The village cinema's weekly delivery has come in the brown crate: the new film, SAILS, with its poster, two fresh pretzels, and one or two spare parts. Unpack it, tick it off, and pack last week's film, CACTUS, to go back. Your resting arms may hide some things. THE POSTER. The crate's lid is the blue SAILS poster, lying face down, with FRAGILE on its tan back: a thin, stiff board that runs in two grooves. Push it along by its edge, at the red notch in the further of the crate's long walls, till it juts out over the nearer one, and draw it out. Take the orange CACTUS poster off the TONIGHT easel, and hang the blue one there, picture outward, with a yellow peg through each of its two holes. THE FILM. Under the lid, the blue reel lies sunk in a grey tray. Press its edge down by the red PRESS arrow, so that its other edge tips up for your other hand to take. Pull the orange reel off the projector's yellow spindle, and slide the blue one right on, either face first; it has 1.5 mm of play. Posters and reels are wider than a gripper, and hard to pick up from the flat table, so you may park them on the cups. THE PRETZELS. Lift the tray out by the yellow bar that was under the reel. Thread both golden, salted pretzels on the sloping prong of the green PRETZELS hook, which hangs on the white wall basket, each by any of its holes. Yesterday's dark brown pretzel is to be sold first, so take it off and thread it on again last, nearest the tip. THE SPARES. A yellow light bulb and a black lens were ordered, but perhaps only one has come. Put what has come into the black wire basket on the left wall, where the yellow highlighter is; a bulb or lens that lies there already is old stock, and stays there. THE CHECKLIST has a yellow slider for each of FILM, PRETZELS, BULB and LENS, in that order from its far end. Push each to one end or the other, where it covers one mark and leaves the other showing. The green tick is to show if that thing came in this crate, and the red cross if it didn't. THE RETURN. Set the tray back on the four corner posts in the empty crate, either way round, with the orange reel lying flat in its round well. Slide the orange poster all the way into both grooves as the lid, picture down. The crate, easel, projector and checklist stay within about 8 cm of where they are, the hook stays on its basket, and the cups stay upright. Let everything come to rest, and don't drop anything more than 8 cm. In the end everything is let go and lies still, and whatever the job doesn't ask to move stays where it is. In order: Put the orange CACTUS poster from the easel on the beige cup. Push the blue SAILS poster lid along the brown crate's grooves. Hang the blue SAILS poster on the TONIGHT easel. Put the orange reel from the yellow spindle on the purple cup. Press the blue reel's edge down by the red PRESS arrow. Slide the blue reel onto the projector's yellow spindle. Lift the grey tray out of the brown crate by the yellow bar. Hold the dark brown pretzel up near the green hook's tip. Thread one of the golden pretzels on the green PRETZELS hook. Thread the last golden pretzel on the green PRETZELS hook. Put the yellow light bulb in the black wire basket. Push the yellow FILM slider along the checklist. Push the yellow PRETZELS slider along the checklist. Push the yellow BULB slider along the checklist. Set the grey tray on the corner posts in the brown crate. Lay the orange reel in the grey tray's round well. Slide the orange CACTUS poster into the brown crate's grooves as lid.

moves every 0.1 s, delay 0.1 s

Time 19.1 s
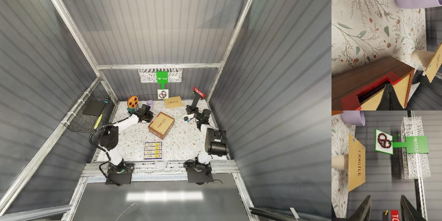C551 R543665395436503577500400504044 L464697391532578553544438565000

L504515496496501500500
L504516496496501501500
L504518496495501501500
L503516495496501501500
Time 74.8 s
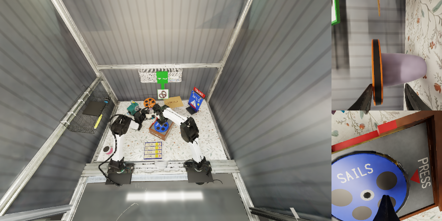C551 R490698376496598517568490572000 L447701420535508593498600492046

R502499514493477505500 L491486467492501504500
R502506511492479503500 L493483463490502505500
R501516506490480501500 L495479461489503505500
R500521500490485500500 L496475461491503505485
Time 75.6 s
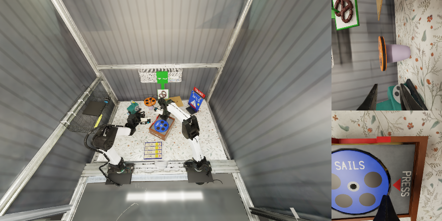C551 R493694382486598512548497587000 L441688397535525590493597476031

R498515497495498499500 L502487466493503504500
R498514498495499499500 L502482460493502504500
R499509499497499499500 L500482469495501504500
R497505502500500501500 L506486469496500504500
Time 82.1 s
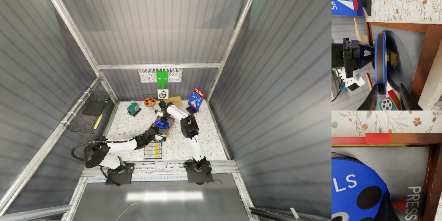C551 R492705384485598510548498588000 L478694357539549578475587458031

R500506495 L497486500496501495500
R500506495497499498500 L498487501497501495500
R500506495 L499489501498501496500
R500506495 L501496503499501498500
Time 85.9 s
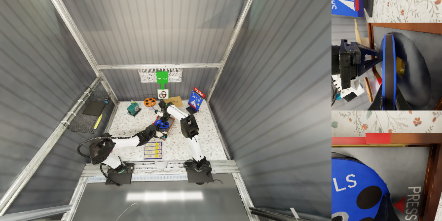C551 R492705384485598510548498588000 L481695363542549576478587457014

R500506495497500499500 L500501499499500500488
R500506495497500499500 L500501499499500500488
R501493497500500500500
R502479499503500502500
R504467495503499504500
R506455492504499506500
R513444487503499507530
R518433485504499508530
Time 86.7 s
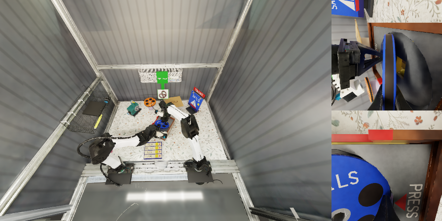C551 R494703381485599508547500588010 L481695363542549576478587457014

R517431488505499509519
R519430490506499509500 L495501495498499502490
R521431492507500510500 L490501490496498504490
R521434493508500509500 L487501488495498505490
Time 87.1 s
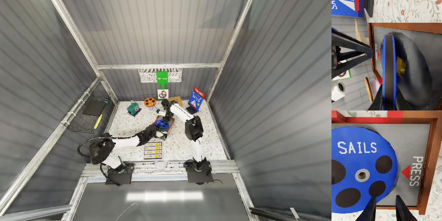C551 R500693375482598504547505588029 L481695363542549576478587456014

R513444497509500509500 L484497484495498506490
R506455501509499508500 L484494482495499507490
R501464504509499507500 L485484482495500508490
R501468505509500506500 L488475484495501507490
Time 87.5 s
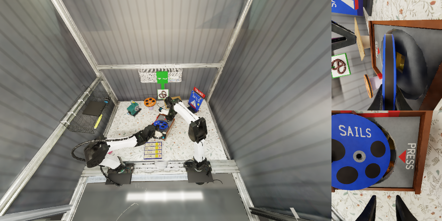C551 R503686373480598503546506588029 L478691359541552575477585453014

R501468507509500506500 L493465490497500503490
R501468507509500506500 L499455496501500498490
R501469507509500505500 L505444502505500492490
R500472506508500505500 L499446513502496485490
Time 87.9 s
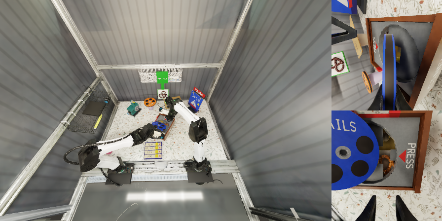C551 R503684373478597506546505589029 L475685357537559572474581448014

R498479506506500504500 L491453521499493479490
R498491504503500502500 L483464527494490477490
R499500503 L479471529492488476490
R500505501 L483471527492489475490
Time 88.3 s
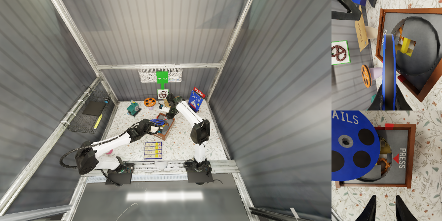C551 R503677374474596511546502589029 L468681363536560572493578438014

R499504501 L486470526492490474490
R500504501 L486471527492491474490
R500504501 L486473527492491475490
R500504501 L486475528491491476490
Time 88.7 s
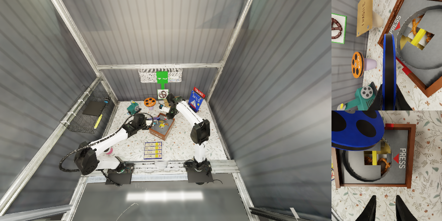C551 R503677374474596511546502589029 L459679371538561569521568429014

R500504501 L487478528491491477490
R499504501 L486478529492491477490
R500504501 L485478529492491478490
R500504501 L484477530492491478490
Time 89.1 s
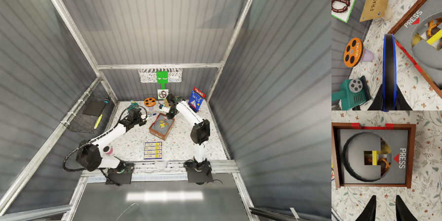C551 R503677374474596511546502589029 L451679379539564566544550425014

R500504501 L484477530493491478490
R500504501 L483477530493491478490
R500504501 L483478529493491479490
R500503500 L483478529492491479490
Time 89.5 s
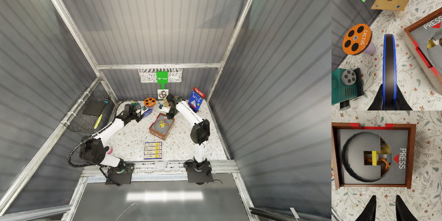C551 R503678375474596511546502589029 L442678388540566563564529429014

L484478529492491479490
L483478529493491480490
L481479529494491481490
L479479531496492483490
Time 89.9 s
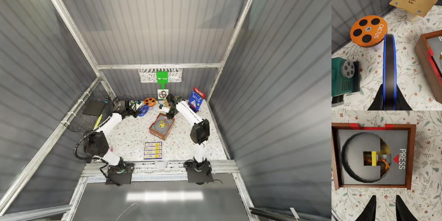C551 R503678375474596511546502589029 L434677397542567561578507438014

L477478533498493485490
L483479527501496489490
L483480524502499491490
L484482520503501493490
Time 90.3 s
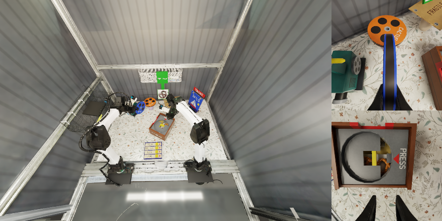C551 R503678375475596511546502589029 L425676405543566561585494448014

L487482519504502495490
L487483517505503497490
L491484514506505498490
L492483513507506498490
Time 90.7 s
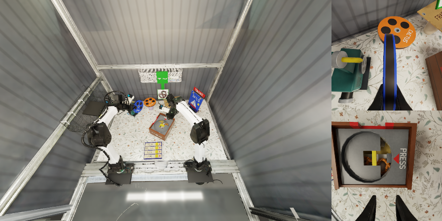C551 R503678375475596511546502589029 L419676409543566561587489451014

L492484512507506499490
L496483510508506500490
L497482510508507501490
L498482510508507501490
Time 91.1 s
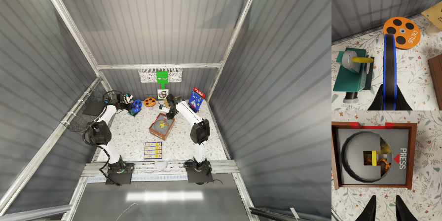C551 R503678375475596511546502589029 L416677411544567561587487452014

L496483511509507501490
L495484510509506501490
L496485509508506501490
L499483509508506501490
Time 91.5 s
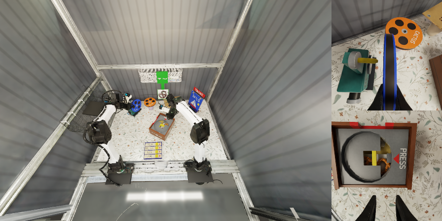C551 R503678375475596511546502589029 L414677412544566561587487452014

L502482508509506501490
L503482507509506501490
L503482506508506501490
L503482506509506501490
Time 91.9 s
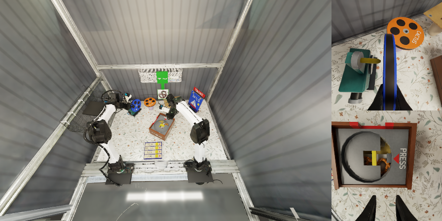C551 R503678375475596511546502589029 L413677413544566561586487451014

L502484506508505500490
L501489504506504500490
L500491504504502500490
L500492504504501501490
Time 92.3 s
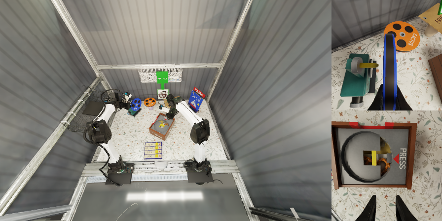C551 R503678375475596511546502589029 L414674413547563561584490447014

L500495503
hold
hold
hold
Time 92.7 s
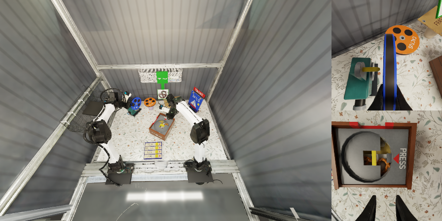C551 R503678375475596511546502589029 L414672415547562563584492446014

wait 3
L500502499
L500502499
hold
hold
L499501500
L497500500
L497500500
L497500500
L497500500
L497500500
L498500500
hold
hold
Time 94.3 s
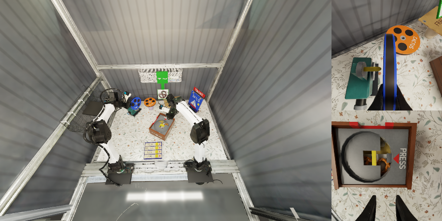C551 R503678375475596511546502589029 L413672415547562563584492446014

hold
hold
hold
hold
hold
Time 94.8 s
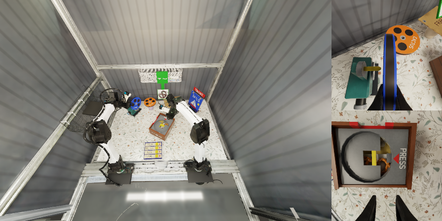C551 R503678375475596511546502589029 L413672415547562563584492446014

hold
hold
hold
L499501500
L499501501500499500490
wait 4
L497501502
L496501503
L494501504500498500490
L493500505
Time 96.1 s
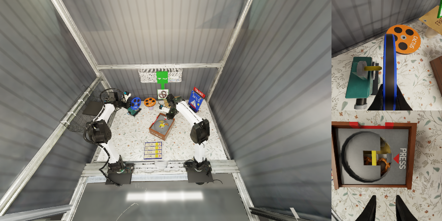C551 R503678375475596511546502589029 L413673415546562563584491447014

L493498505
L493497505501498500490
L494497504
L494497503
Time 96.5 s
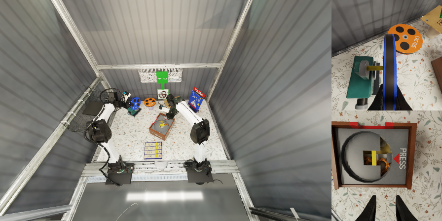C551 R503678375475596511546502589029 L412673415547562563584491447014

L494497503
L494497503
L494497503
L494497503
L494497503
L494497503
L495497503
L495497503
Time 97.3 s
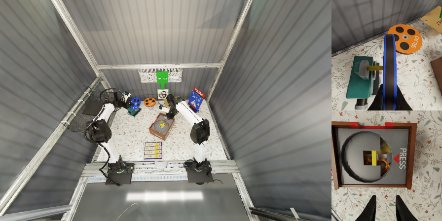C551 R503678375475596511546502589029 L412673415547562563584490447014

L495497503
L495497503
L495497503
L496497503
L496497503
L497498502
L498498502
L498498501
L498498502
L499498501
L498498501
L499499501
L499499501
L499499501
L499499501
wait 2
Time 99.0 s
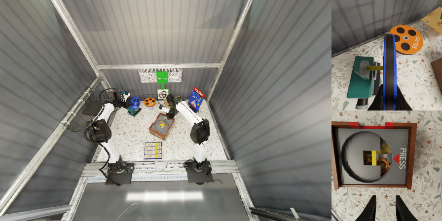C551 R503678375475596511546502589029 L411673416547562563585490447014

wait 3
L501498500
L503497500501500500490
L502497500
L502497500
L503498499
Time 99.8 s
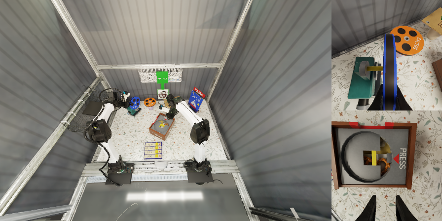C551 R503678375475596511546502589029 L411672416546561564585491448014

L503498499
L503498499
L503498498
L503498498
L503498498
L503499498
L503499498
L503499498
L503499498
L502499499
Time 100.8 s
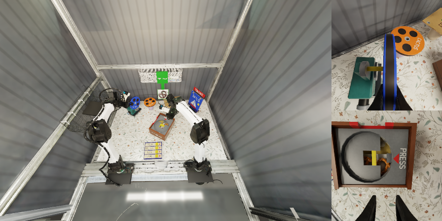C551 R503678375475596511546502589029 L411673416546562564585491448014

L502498499
L501498499
L501498499
L501498499
L501498499
L501498499
L501498499
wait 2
L502501499
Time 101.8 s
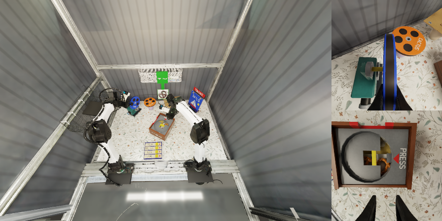C551 R503678375475596511546502589029 L410672417544562565586493449014

L504500498
L504500498
L500501500
L497502502
L497502502
L495502504
L492502505
L491502506
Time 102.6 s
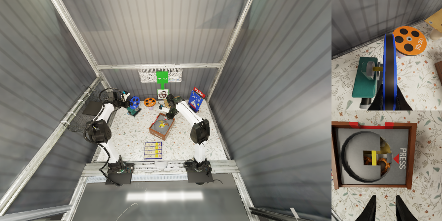C551 R503678375475596511546502589029 L410672417544561565586492449014

L489503507
L487503509
L487503509
L489503508
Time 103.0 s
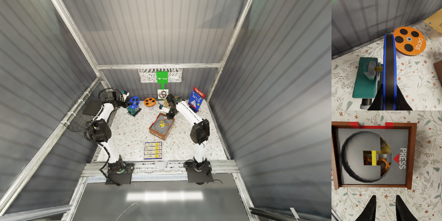C551 R503678375475596511546502589029 L408672418546561565585491449014

L491503506
L493503505
L493503505
L493503505
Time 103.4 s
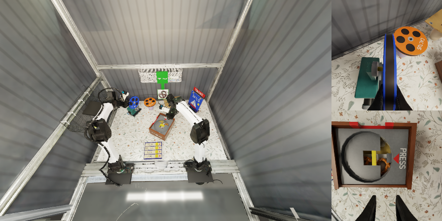C551 R503678375475596511546502589029 L408672418545561565585491448014

L493503505
L495502504
L498502502
hold
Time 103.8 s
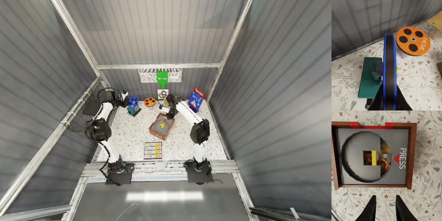C551 R503678375475596511546502589029 L406673419545561565585492449014

L502502500
L502502500
L502502500
L502501500
L502501500
L502501500
L502501500
L502501500
L502501500
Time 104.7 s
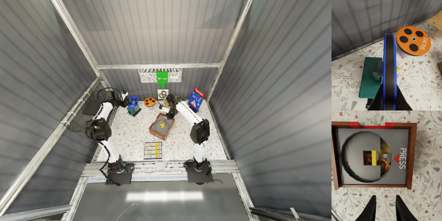C551 R503678375475596511546502589029 L405673419545561565585492449014

L500502501
L499502502
L499502501
hold
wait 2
